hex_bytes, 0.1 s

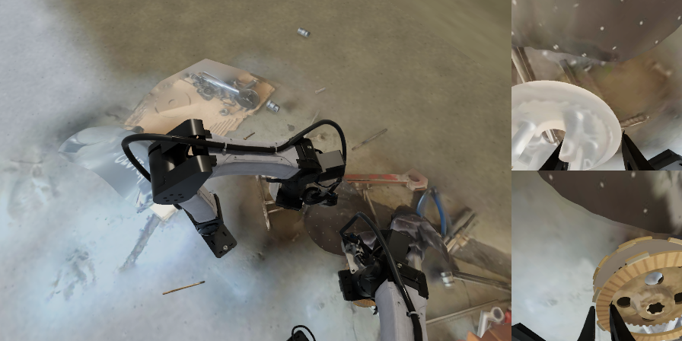R 237 761 18, -3 100 -1, 99 3 13, 12. L 88 736 240, -1 100 0, -25 -1 -97, 47. Camera 812, 0 92 40, 100 0 0

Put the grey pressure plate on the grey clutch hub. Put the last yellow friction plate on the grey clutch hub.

7FD7FD80F800800800FFF800800800800800800AD2
